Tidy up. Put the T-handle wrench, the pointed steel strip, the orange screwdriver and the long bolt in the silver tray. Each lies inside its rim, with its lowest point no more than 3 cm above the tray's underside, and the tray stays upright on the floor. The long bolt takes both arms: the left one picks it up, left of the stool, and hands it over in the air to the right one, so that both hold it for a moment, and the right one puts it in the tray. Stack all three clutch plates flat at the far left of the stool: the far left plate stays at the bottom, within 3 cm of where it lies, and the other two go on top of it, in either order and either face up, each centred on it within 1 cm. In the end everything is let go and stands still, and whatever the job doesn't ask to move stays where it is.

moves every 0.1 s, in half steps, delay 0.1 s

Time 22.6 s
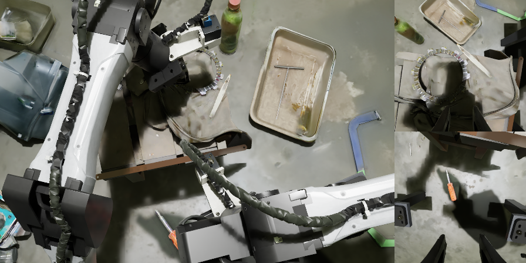C575 R511670252482598512589511544041 L495661319543590507534491406029

R469544447499498509500 L514516497493506495500
R474562460500496507505 L514514497493504495500
R478574468501496506505 L514514497493504495500
R481580478503494507500 L511512498495504497500
R478580483503494507500 L509504497
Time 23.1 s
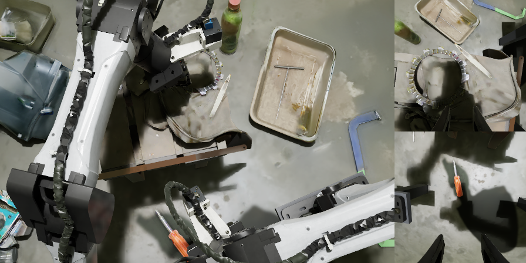C575 R506682242480598510587513548045 L495663319543590504532488406029

R479580488503494509500 L506496499
R478582490503492509500 L503494499
R480582491503492509500 L502496501
R477582491503490509500 L500498500
R475580490503488509500
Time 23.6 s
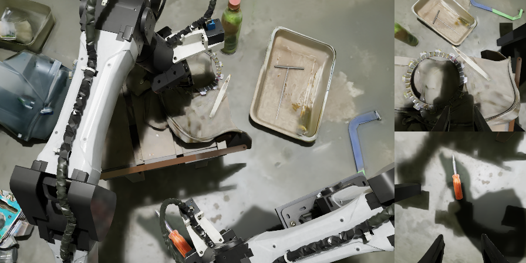C575 R505700239480597511585512551045 L496663319545589502530487406029

R475580490503488509500
R475580490503488509505
R477580491504488508505
R475580495504488508500
R473580496504488508500
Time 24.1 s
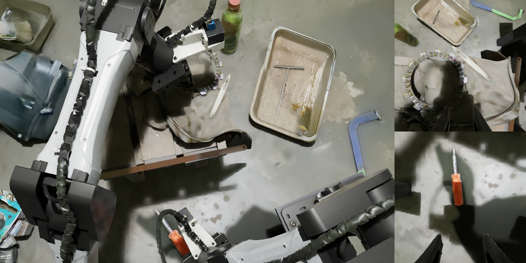C575 R502718237480597512582511556049 L496663319545589502530487406029

R474580499503488509500
R474580502503490509500
R473574504502492508500
R472562505502494508500
R471548507502496508500
